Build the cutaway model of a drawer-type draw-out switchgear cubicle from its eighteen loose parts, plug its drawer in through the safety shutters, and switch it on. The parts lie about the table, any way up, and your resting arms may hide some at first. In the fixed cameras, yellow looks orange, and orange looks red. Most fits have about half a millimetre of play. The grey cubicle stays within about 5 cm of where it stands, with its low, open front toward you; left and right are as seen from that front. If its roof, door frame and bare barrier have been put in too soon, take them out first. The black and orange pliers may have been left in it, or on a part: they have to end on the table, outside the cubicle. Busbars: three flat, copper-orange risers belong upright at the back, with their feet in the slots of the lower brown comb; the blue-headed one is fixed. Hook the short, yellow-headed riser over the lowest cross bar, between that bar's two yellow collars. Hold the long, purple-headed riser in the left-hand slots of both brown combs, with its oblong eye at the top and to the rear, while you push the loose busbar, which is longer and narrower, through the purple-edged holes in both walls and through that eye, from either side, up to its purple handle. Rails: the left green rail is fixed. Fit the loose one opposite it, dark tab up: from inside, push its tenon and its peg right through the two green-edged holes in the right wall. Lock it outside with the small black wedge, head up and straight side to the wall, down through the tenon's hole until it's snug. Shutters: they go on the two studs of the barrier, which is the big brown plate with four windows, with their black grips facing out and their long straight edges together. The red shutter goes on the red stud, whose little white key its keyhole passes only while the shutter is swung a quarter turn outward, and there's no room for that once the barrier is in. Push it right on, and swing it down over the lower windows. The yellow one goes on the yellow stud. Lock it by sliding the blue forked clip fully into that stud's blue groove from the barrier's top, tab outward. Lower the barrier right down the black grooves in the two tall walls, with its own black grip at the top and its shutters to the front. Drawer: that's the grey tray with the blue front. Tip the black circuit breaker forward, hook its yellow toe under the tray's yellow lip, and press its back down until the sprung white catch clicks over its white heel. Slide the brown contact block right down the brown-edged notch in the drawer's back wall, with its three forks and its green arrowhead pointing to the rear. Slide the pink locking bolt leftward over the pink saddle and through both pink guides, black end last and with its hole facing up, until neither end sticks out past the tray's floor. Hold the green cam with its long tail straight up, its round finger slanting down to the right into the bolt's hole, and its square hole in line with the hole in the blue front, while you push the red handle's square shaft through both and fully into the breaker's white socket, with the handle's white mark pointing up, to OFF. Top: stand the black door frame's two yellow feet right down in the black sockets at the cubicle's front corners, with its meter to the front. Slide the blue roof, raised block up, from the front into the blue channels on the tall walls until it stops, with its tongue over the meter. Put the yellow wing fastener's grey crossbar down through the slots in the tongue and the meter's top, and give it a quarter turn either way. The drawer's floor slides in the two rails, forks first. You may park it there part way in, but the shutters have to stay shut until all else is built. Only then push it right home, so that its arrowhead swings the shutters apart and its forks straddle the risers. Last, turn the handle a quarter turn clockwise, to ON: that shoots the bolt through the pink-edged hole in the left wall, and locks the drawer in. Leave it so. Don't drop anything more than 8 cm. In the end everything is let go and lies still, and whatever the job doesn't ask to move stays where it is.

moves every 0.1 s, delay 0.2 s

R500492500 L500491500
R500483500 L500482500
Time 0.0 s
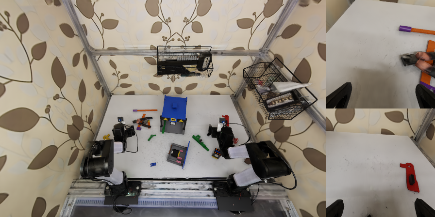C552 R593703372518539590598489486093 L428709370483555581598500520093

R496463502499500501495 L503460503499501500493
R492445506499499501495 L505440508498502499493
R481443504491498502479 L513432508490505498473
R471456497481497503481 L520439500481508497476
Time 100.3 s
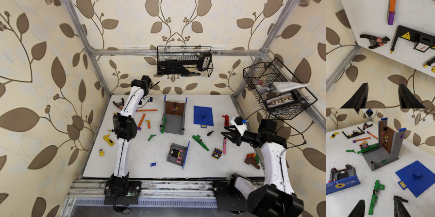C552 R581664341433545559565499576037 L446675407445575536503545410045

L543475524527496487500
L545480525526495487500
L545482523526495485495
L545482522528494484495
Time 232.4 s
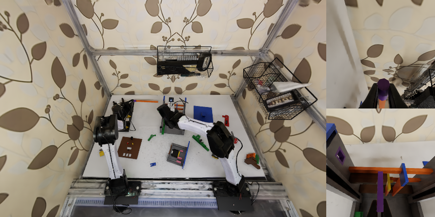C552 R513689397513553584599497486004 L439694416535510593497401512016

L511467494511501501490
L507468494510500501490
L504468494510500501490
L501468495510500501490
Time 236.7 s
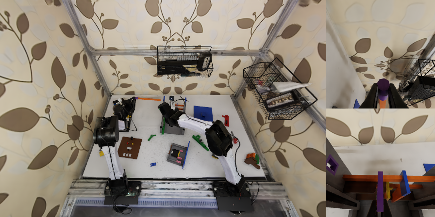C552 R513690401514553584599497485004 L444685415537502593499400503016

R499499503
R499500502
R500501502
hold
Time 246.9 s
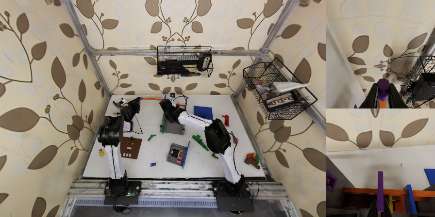C552 R515689407515553584599497484004 L452686415531499595501400498016

R496501498
R496501498 L502500500
R496501498 L499500500
R496501498 L496500500
R497501498 L494500500
R497501498 L496500500
R497501498 L494500501
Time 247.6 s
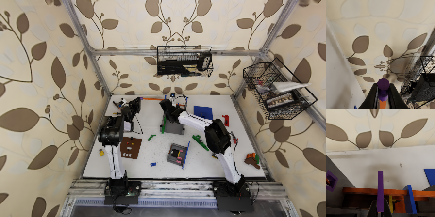C552 R516689407515553584599497484004 L452686415530499595501400498016

R497501498 L493500502
R497501498 L493500503
R497501498 L493500505500503500490
R497501498 L493499508500504500490
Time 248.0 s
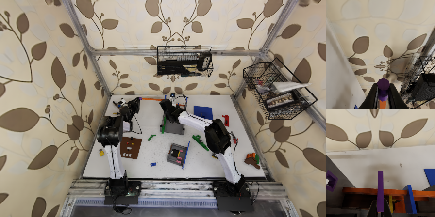C552 R516689407515553584599497484004 L450686414531499595501400498016

R498501498 L494498509500504500490
R498501498 L494498510499504500490
R498501498 L495500509498505500490
R498501498 L495502509498505499490
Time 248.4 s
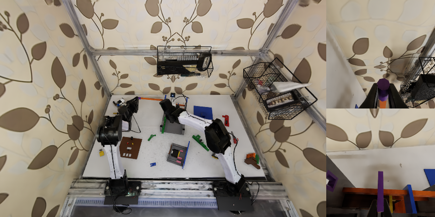C552 R516689407515553584599497484004 L448685416534498594502400497016

R498501499 L499503507498504499490
R498501498 L503504505497504499490
R498501498 L506503504497503499490
R498501498 L507501504498503499490
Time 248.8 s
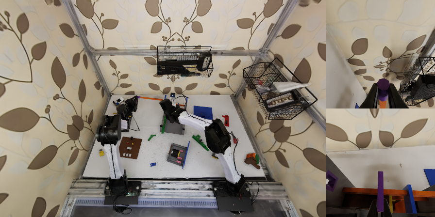C552 R516689407515553584599497484004 L447685417537498593502400498016

R498501498 L508500503
R498501499 L508499503
R498501499 L507499503
R498501499 L504499503
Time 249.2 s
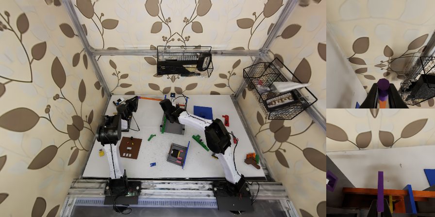C552 R516689407515553584599497484004 L448686417538499593502400498016

R498501499 L501499503
R498501498 L500499503
R498501499 L500499503
R498501499 L500498503
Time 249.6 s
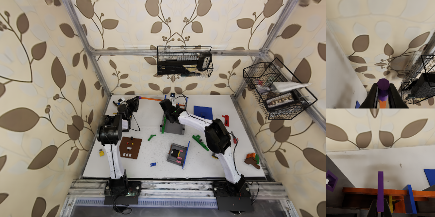C552 R516689407515553584599497484004 L449686418538500592502400499016

R498501499
R498501499
R498501499
R498501499
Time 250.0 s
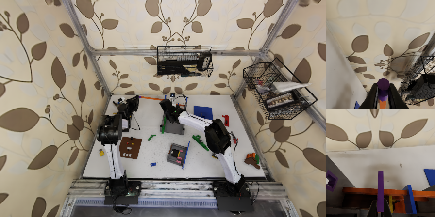C552 R516689407515553584599497484004 L449685418538500592501400499016

R498501499
R499501499
R499501499 L502500499
R499501499 L504500499
R498501499 L505500499
L505500499
R498501499 L503500499
R499501499
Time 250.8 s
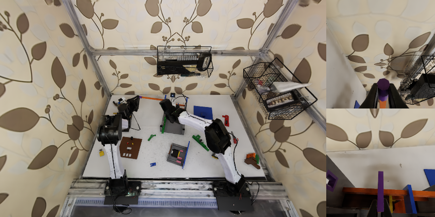C552 R516689407515553584599497484004 L451686418539500592501400499016

L501500499
R499501499
R498501499
L502500499
L502500499
L503500499
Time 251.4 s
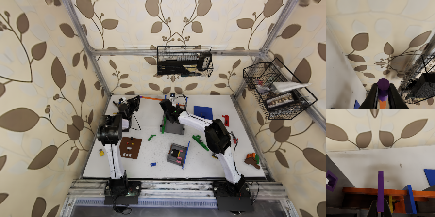C552 R516689407515553584599497484004 L451686418539500592501400499016

L503500498
L502500498
R498501499 L501500498
L501500498
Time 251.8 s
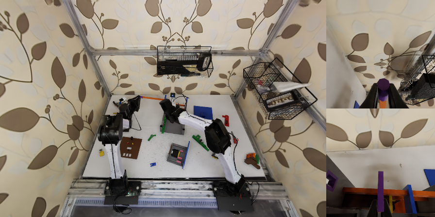C552 R516689407515553584599497484004 L452686418538500592501400500016

R499501499 L502500498
R499501499 L502498498
R499501499 L505498498
R498501499 L508497498
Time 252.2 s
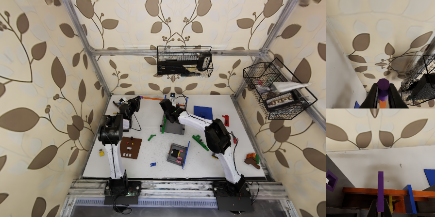C552 R516689407515553584599497484004 L451686418538501593501400500016

L510496498
L512496498
L513497497
L514497497
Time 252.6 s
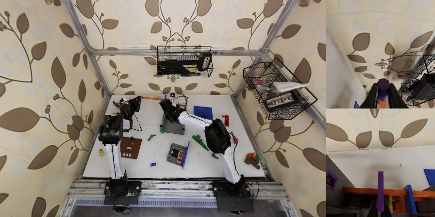C552 R516689407515553584599497484004 L452686418537500593500400500016

R499501499 L517497497
L520497497
L500500500500500500490
hold
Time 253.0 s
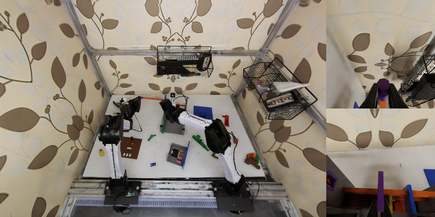C552 R516689407515553584599497484004 L452687418536500593500400500016

hold
R499501499 L502500500
L505498499
R498501499 L508497499500503501490
R499501499 L510496499501504502490
L510496499501504502490
R498501499 L513496498501505502490
R498501499 L516496497501505502490
L519496497501506502490
L520496497501506502490
L523496496501506502490
R499501499 L525496496501506502490
L526496495501505502490
R499501499 L527496496501504502490
L528496496501503502490
R498501499 L530496496500503502490
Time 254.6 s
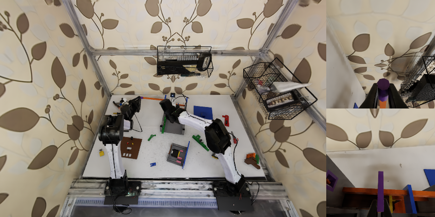C552 R516689407515553584599497484004 L452687418534500594500400500016

L500500500500500500490
L500500500500500500490
L503500499
L503499500
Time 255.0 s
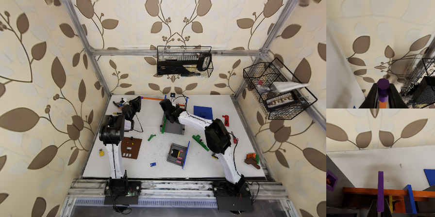C552 R516689407515553584599497484004 L452687418532500595499400500016

R501499500500501499496 L503499499
R504498501501502499496 L503500499
R506497502501503499496 L503500499
R509496503502504499496 L503500499
R511494504502504498496 L503500499
R512494504502505498496 L503499500
R511494504502505498496 L503500500
R511494504502504498496 L503500500
R511494504502504498496 L502500500
R511495504502504498496 L502500500
R511494504502504498496 L502500500
R510495503502504498496 L502499500
R510495503502504499496 L502499500
R510495503502504499496 L502500500
R510495503502504499496 L502499500
R510495503502504499496 L502499500
R509495503502504499496 L502499500
R509495503502504499496
R509495503502503499496
R508495503502503499496
R507496502502503499496
R506496501502503499496
R506496501501503499496
R506496501501503499496
R506496501501503499496
R506496501501502499496
R506496501
R505496501
R505496501
R505496501
R504496501
R504497501
R504497501
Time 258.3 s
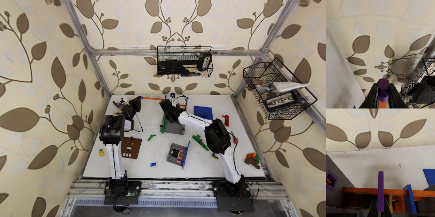C552 R516689407516552584598497483004 L453687418532500595500400500016

R501498500
R498500499500499500496
R496501498
R494503497499498500496
R492503497499497500496
R492503497499497500496
R492503497499497500496
R492503497499497500496
R492503497499497500496
R492503497499497500496
R493503497499497501496
R493503498
R495503498
R495503499
R495503499
R495503499
R496503499
R496503499
R496503499
R496503499
R496503499
R496503499
